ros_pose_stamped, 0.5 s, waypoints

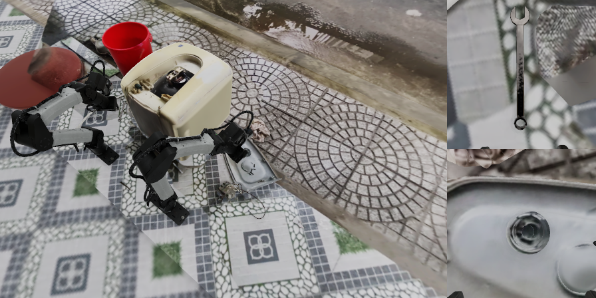R 380 -336 85, 53 -14 -84, -27 -96 -1, 77. L 186 315 99, 33 24 -91, 58 -81 -1, 43. Camera -67 -585 983, 39 30 -87, 60 -80 0
right_pose: {position: {x: 0.3796, y: -0.3355, z: 0.0850}, orientation: {x: 0.949, y: -0.130, z: 0.284, w: 0.035}}
right_gripper: {position: 0.0771}
left_pose: {position: {x: 0.1858, y: 0.3146, z: 0.0990}, orientation: {x: -0.932, y: -0.298, z: -0.198, w: 0.067}}
left_gripper: {position: 0.0430}

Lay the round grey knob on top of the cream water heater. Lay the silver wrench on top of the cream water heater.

right_pose: {position: {x: 0.4229, y: -0.3529, z: 0.0350}, orientation: {x: 0.940, y: -0.135, z: 0.311, w: 0.041}}
right_gripper: {position: 0.0758}
left_pose: {position: {x: 0.1948, y: 0.3276, z: 0.0340}, orientation: {x: -0.918, y: -0.293, z: -0.256, w: 0.080}}
left_gripper: {position: 0.0420}
